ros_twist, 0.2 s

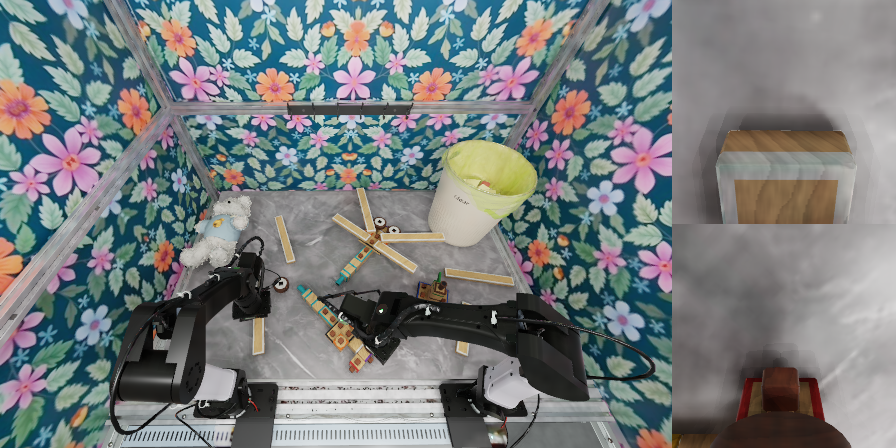R 123 -39 53, 0 2 -100, -71 -71 -1, 59. L 219 299 13, 1 1 -100, 18 -98 0, 31. Camera -46 62 799, 62 0 -78, 0 -100 0

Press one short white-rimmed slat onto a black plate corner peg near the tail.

right_twist: {linear: {x: -0.016, y: -0.033, z: 0.045}, angular: {x: -0.12, y: 0.06, z: 0.01}}
right_gripper: {position: 0.065}
left_twist: {linear: {x: -0.069, y: -0.055, z: 0.110}, angular: {x: 0.00, y: 0.18, z: -0.25}}
left_gripper: {position: 0.000}
